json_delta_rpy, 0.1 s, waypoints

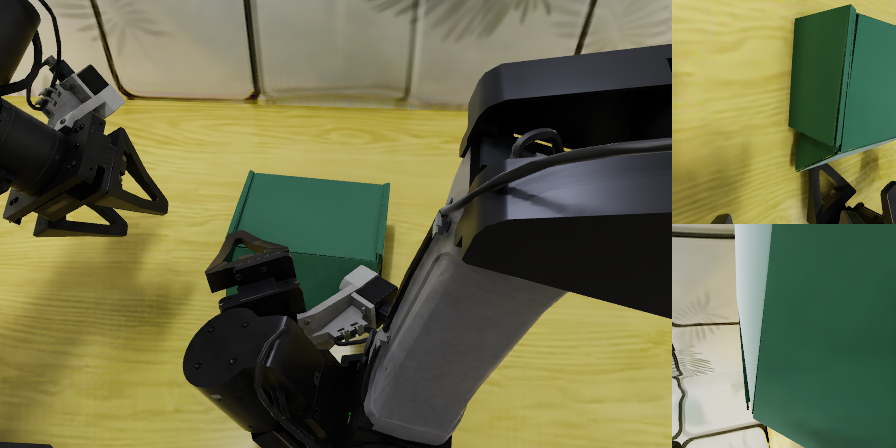R 187 75 56, 90 35 -25, -22 -12 -97, 90. L 220 181 106, 19 -56 -80, -1 -82 57, 52. Camera -148 -21 514, 67 3 -75, 5 -100 0

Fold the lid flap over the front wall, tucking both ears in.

{"right": {"position": {"x": 3.2, "y": 7.9, "z": 10.5}, "rotation": {"roll": 1.8, "pitch": -0.6, "yaw": 0.2}}, "left": {"position": {"x": 0.0, "y": 0.5, "z": 0.3}, "rotation": {"roll": 0.1, "pitch": 0.3, "yaw": 0.0}, "grip": 0.57}}
